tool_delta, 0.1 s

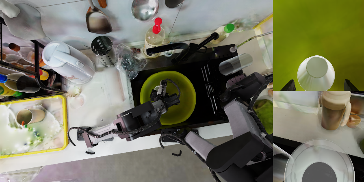R 529 593 116, 78 52 34, 41 -1 -91, 63. L 134 834 105, 3 84 54, 97 10 -21, 66. Camera 873, -2 99 13, 100 2 0

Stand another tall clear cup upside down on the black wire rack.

R492495506500500501459 L513500510500504498500
